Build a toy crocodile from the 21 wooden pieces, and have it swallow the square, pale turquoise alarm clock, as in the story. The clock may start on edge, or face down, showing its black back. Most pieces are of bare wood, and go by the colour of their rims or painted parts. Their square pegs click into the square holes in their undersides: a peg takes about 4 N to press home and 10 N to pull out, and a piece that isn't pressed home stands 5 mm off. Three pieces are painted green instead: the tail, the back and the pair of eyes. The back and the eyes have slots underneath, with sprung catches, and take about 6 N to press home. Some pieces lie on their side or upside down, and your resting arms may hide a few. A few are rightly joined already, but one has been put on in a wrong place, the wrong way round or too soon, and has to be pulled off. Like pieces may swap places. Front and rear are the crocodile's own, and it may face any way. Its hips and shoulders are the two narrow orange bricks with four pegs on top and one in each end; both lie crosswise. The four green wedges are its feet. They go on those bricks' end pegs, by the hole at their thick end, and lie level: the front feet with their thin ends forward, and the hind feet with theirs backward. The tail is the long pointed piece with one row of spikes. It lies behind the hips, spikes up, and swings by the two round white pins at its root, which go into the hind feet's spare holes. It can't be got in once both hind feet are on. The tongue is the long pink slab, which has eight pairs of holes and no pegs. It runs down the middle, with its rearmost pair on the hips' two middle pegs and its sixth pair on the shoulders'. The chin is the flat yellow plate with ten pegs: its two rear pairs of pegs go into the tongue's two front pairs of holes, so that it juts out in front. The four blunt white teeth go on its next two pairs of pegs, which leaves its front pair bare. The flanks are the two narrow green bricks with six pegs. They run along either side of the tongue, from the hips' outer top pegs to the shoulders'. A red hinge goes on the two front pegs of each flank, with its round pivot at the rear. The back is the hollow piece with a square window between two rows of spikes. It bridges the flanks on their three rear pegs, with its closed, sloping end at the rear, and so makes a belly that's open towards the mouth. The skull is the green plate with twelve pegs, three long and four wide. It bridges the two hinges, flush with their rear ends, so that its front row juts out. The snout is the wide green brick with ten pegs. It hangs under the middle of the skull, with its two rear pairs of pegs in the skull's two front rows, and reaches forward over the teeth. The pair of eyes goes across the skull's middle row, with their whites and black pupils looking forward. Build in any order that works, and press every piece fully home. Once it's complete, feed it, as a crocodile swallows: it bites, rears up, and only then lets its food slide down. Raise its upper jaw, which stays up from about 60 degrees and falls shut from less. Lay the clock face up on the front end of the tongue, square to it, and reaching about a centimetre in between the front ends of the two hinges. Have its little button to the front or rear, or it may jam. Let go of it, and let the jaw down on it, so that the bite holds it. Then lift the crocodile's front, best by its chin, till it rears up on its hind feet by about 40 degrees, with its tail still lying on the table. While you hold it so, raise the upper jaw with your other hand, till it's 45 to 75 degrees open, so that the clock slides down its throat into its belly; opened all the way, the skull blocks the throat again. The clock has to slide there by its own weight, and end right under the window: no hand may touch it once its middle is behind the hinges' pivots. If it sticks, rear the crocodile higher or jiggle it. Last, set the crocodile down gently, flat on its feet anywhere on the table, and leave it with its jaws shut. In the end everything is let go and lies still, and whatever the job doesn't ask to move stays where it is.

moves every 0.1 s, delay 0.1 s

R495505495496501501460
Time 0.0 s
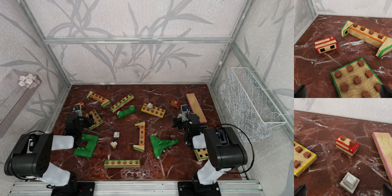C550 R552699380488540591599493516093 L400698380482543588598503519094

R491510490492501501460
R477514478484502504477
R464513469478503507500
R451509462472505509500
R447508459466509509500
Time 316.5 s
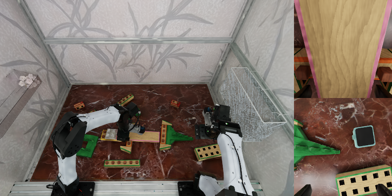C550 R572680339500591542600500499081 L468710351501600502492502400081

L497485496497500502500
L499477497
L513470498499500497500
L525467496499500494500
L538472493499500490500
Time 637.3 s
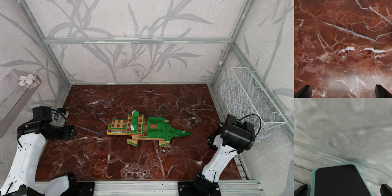C550 R634719350582548530533502406090 L397680340500591542600500500082

R502500505
R501499506
R500499505501498499460
R500499504501499499460
R500499503501499499460
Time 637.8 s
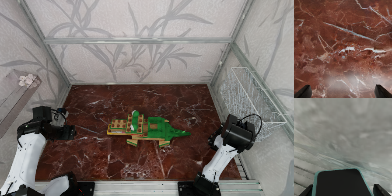C550 R635719351582548532535503406068 L397680340500591542600500500082

R500499503501499499460
R500499503501499499460
R500499503500499499460
R499499502
R499499502
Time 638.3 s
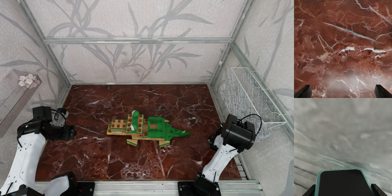C550 R635719351582547532535503406065 L397680340500591542600500500082

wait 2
R499497500
R498495500
R495489498
R491482497
R484478494
R479477490
R475483485
R474488482499504501490
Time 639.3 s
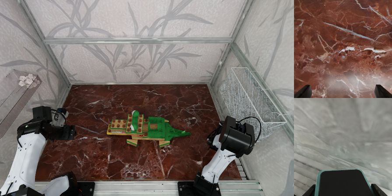C550 R631713352581546535539503408065 L397680340500591542600500500082

R473491480499505502490
R474492479500505502490
R474494478500506501490
R474497477500506501490
R473499477499506501490
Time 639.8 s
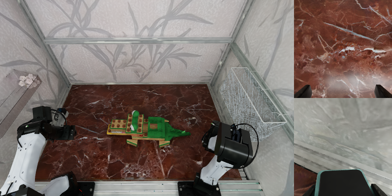C550 R619709349580547537540503408065 L397680340500591542600500500082

R474499476500507500490
R484499479500507500490
R487500478500507500490
R488500478500507500490
R486499479500507499490
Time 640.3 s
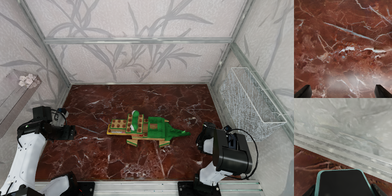C550 R610708346580548537540503408065 L397680340500591542600500500082

R490499482500506499490
R494500482499507499490
R495500481499507499490
R494500482499506499490
R494499483500505499490
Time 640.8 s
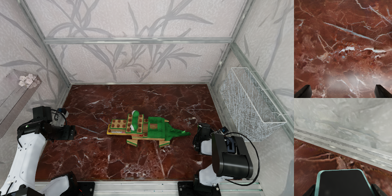C550 R605708344580548536539503408065 L397680340500591542600500500082

R496499483500505499490
R496499483500505498490
R496499484499505498490
R498499485499505498490
R501499485499506498490
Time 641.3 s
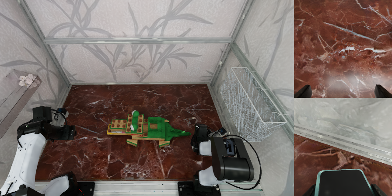C550 R602708343580548536539503408065 L397680340500591542600499500082

R503498486500506498490
R503497488500505498490
R503497489500504498490
R503497490500504498490
R502498490500504498490
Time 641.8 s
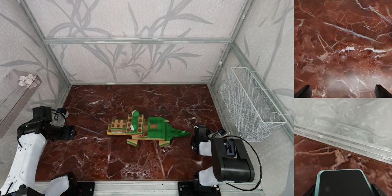C550 R602708342581548534538503407065 L397680340500591542600499500082

R502500492499503499490
R501501495
R501500498
hold
hold
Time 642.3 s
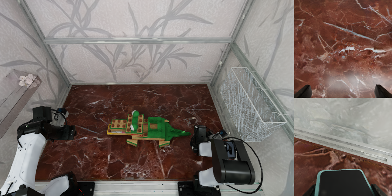C550 R602708339582547532535502406065 L397680340500591542600499500082

hold
R494498494495498500490
R488496488490496500490
R474481486486490501490
R464469485483486502490
R457458488482483502490
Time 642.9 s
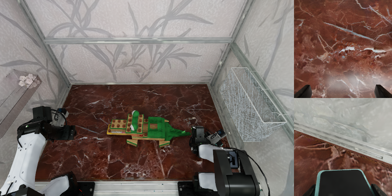C550 R597704338579550535542497409065 L397680340500591542600499500082

R457456487481482502490
R458466483478481501490
R459474481478481500490
R459485483479481500490
R458493485481482501490
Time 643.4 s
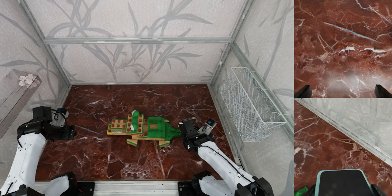C550 R577685339566556550566489426065 L397680340500591542600499500082

R467499487484487501490
R466503488485487502490
R463503490486487502490
R466503492488488503490
R463502493488487502490
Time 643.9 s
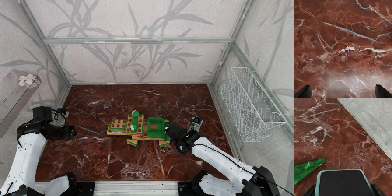C550 R561683337554564555581479445065 L397680340500591542600499500082

R461503492487486502490
R466502493488487502490
R464503493487486501490
R462503491486484500490
R466503492487486499490
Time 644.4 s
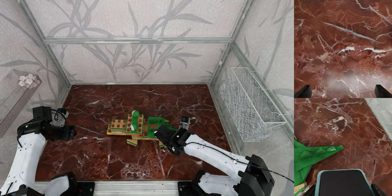C550 R547683336542570557590477462065 L397680340500591542600499500082

R463503492486484499490
R462503491485482498490
R468502492486484498490
R464503491485482498490
R461503490484481497490
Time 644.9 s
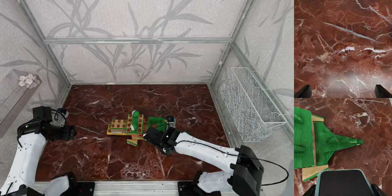C550 R533683335531576556595474483065 L397680340500591542600499500082

R466503491486483497490
R463504490486482497490
R462504489485480496490
R466503491487483496490
R462503490486481496490
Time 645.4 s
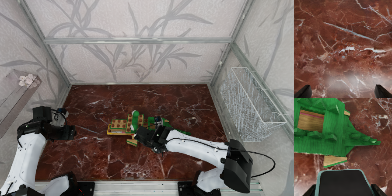C550 R519684333522582552595471506065 L397680340500591542600499500082

R461503489485480496490
R466503489487482496490
R463504488486481496490
R462505487485480495490
R465504489487482495490
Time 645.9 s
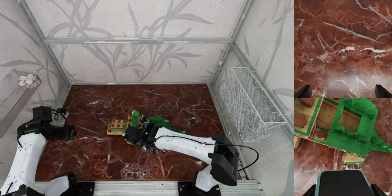C550 R506684332515587547591470528065 L397680340500591542600499500082

R462504488486481495490
R462504486485479494490
R465504487486481494490
R463506486486481494490
R463506485486480493490
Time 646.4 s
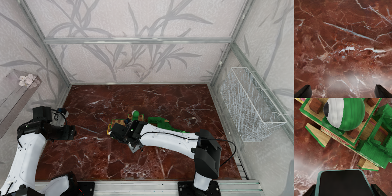C550 R492683331509591541583471547065 L397680340500591542600499500082

R464506486487481494490
R463511485486481494490
R463515484486480493490
R463517485486481493490
R464525485487481494490
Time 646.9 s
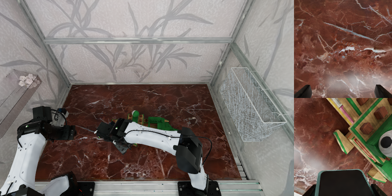C550 R475685329506594533569473567065 L397680340500591542600499500082

R467530485487481493490
R467534485487481493490
R475527487488485495490
R478527487489486495490
R480525488490488496490
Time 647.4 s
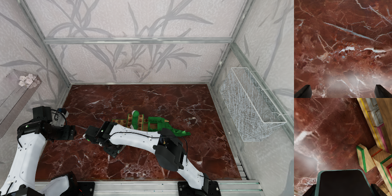C550 R463694328506596526556475579065 L397680340500591542600499500082

R476525489491488497490
R480527488491489496490
R485524487491490496490
R490521488492492497490
R494518489493494497490
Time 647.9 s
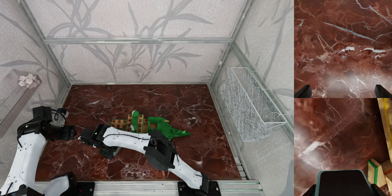C550 R455702327506597522546477586065 L397680340500591542600499500082

R496517490493495497490
R496519490494496498490
R495520490494496498490
R495520490494496499490
R498521490493496498490
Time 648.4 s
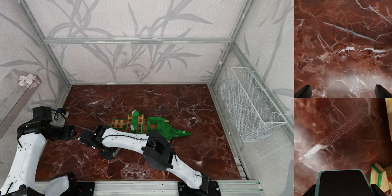C550 R454704327506597522544478587065 L397680340500591542600499500082

R499520490493496497490
R500518490493497497490
R501517490494497497490
R501515490494497497490
R501515490494497497490
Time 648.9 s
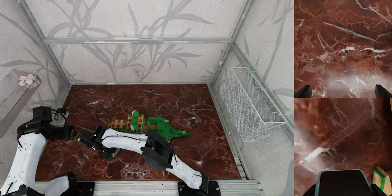C550 R453706327505598521543478588065 L397680340500591542600499500082

R501512491494498497490
R501509493496498498490
R501503496
R500497498
R501497499
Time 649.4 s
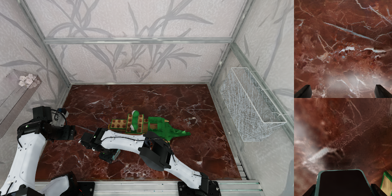C550 R453710324507598516541482590065 L397680340500591542600499500082

R501497500
R501497501
R501497501
R501497501
R500497501
R500497501
R500497501
R500497501
R500497501
R500499501
R500502501
R500506501
R498508502
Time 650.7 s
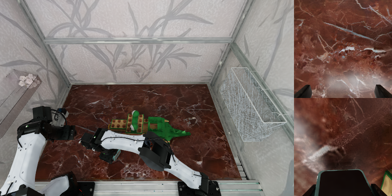C550 R454711324508598516540482590065 L397680340500591542600499500082

R497506502
R496507503
R496509502
R496508502
R496508502
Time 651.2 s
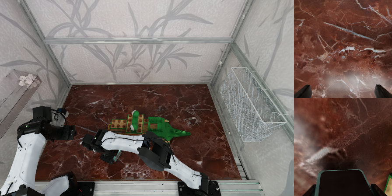C550 R454713324508598516540482590065 L397680340500591542600499500082

R497508502
R497508502
R497507502
R497506502
R498506502
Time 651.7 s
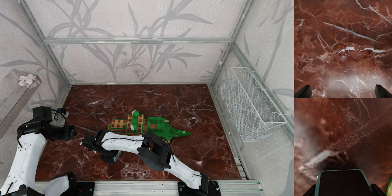C550 R454714324507598516540482590065 L397680340500591542600499500082

R499506502500501500526
R499506502500501500526
R499506501500501500523
R499506501
R500506500
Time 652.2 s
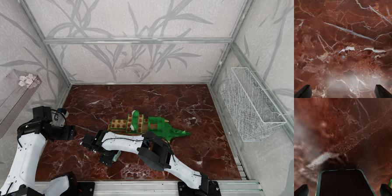C550 R453714324506598516541482590089 L397680340500591542600499500082

R502505500
R502505500
R502505500
R501504499
R501502499
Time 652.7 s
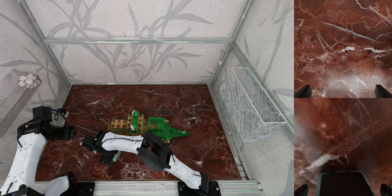C550 R453715324507598516540482590089 L397680340500591542600499500082

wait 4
R500496500
R500492500501500501500
R501484500
R502475500501500502500
R504465500
R504454500502500503500
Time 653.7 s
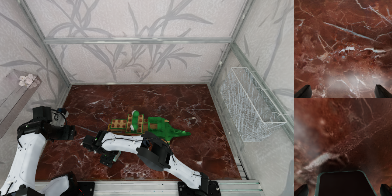C550 R454716324509598516540482590089 L397680340500591542600499500082

R502434500502500505500
R500418500502500507500
R499409501502507511500
R502409500501513513500
R517427501499519513494 L505503497498503501500
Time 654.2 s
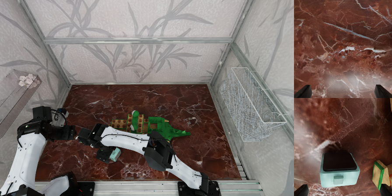C550 R452697324503598517544483588089 L397680340500591542600499500082

R529443503498522514494 L510505494495506503500
R547462506498524512500 L524510489490515506500
R551473509499526514500 L535515483485523509500
R550480510501526515500 L542518478481531513500
R546483510503526515500 L541520476479536516500
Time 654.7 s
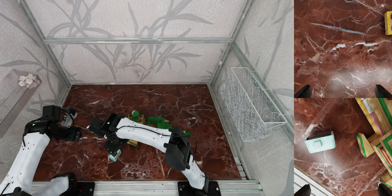C550 R469684326500599516567488573084 L406682338503593536598504482082

R542483511505525515500 L538518477479539520500
R542484512506525515500 L535515480481541522500
R544485513508525514500 L533510483483543523500
R547485514509526513500 L531508485485544523500
R549485515511526512500 L529507486487544525500
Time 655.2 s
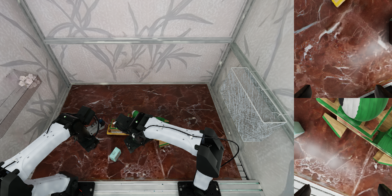C550 R492683327497598520588493548084 L426690331496599512570512430082

R551486516512525511500 L529507487488545525500
R555487516513525509500 L528507487490545526500
R557488516514524508500 L528506488491545527500
R559488516514523506500 L529506488493545527500
R561489515513521505500 L530506489494545528500
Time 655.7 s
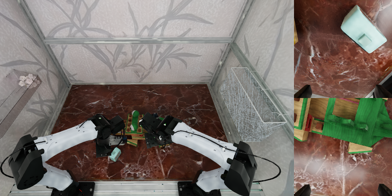C550 R515682331497595531598497517084 L443695326475596510513513402082

R561490515511515505500 L531506489495543526500
R561491514508509504500 L531506490496540525500
R559491513506501503500 L523507493497532522500
R555491512505495503500 L514509495498526519500
R556493511504491501500 L500508499499516515500
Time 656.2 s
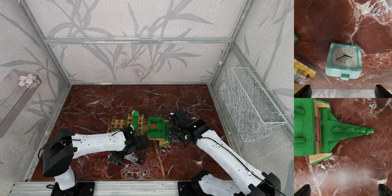C550 R544680335503592538600500491084 L460700321460589523460506408082

R558493511504489499500 L493507502499510511500
R556495511504487498500 L492503503500505508500
R553497512505485499500 L491502502500503507500
R530497511505484499500 L490502500499502508500
R508496510506484500500 L489502500499502508500
